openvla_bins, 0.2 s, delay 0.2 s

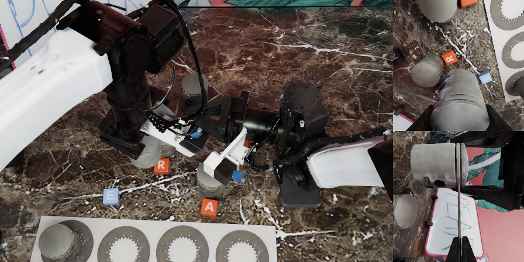R -3 -29 656, -97 -18 14, -3 -52 -86, 2. L -93 13 627, 0 49 87, -41 79 -45, 58. Camera 713, -2 -48 -88

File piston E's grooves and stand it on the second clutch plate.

128 128 128 128 128 128 0 129 127 128 130 129 127 48
